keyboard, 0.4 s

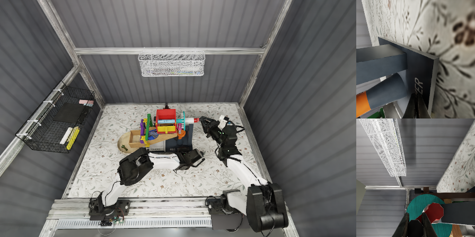R 129 621 494, -53 1 85, 0 100 -1, 16. L 30 875 442, -1 61 79, 1 79 -61, 0. Camera 894, -1 78 63, 100 1 0

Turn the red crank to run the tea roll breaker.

R> d1 x16
